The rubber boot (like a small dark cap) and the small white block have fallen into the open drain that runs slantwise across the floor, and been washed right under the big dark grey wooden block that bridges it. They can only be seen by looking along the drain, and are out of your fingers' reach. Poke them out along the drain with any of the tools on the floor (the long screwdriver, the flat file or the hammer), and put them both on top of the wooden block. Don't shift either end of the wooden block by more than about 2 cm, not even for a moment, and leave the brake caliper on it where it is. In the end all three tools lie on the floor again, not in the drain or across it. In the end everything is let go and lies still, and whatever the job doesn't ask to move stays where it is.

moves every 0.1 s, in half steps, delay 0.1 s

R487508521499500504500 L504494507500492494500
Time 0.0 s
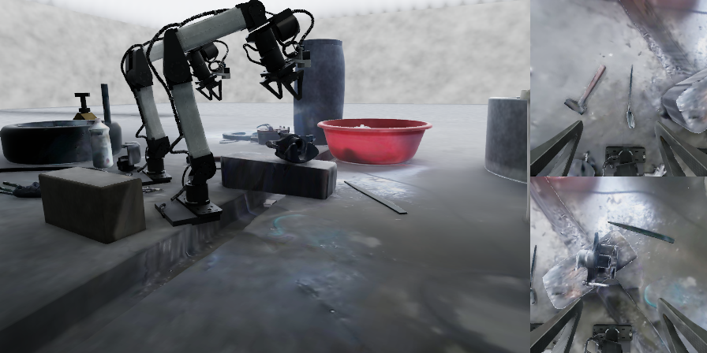C513 R520506523541587526551502414094 L449508640539590522551499414094

R472518543499498510500 L510486516500484489500
R459528561497500514493 L514478523500476483500
R454536567496502518493 L518472530500470477500
R454538564493506518495 L520466534500468475500
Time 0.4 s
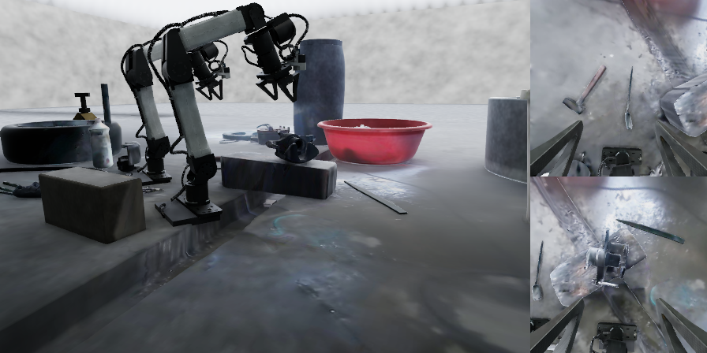C513 R516508531537588528554504416090 L450508640540589523556496417094

R468530538493510516500 L518468530501474479500
R466532537492512517495 L518464530503476477500
R462534541492512517495 L520460531503474475500
R451540555489508520500 L521454535503472472500
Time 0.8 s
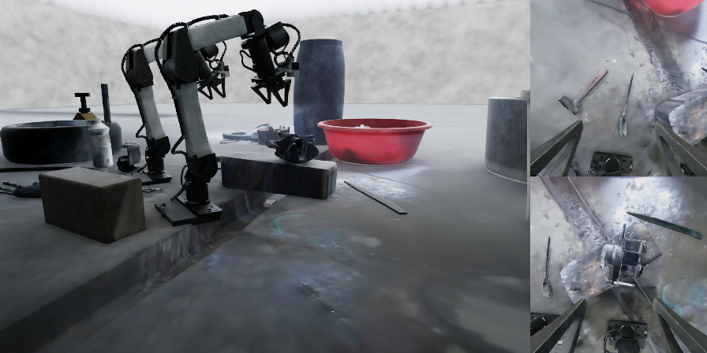C513 R510512541531591528554507416084 L451506643543586526565491424094

R459536538490508518500 L520456531504476473500
R461536534489510517495 L520452531504476473500
R458534537489510517495 L520452531503474472500
R448540550487508518500 L520448534503472469500
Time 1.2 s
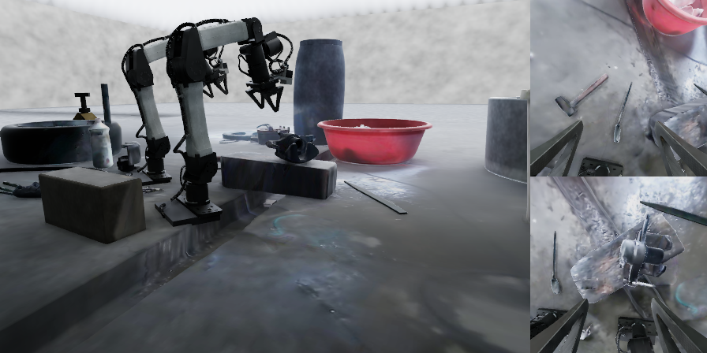C513 R504516551525593526554509416079 L453503646547583530572484432094

R459534536489508514500 L517452531504476473500
R461530534490510513495 L517452531503478472500
R459526538490510513495 L519446532504476470500
R454532552489506514500 L519444535504474467500
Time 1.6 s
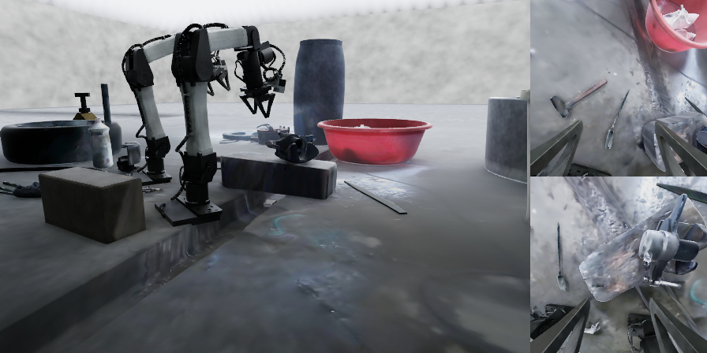C513 R497521560517596523553511416075 L454500649550579535577477441094

R463526543490506510500 L518448530504478470500
R465520544493508510495 L517446531504478470500
R463514548496508510495 L516442532503478469500
R456520561496506510500 L516438535503476466500
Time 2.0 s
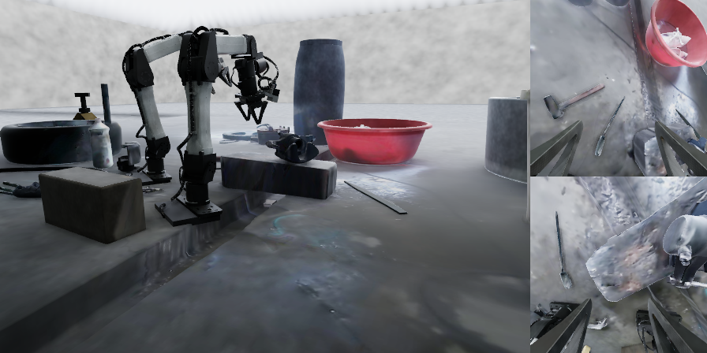C513 R490527568511598518552510415070 L456497651553575539581469450094

R462518547496506510500 L514444531504480470500
R459520550497506511495 L516444527503480469500
R459518558500506511495 L517440528503480466500
R451522572500504514500 L516434532503478463500
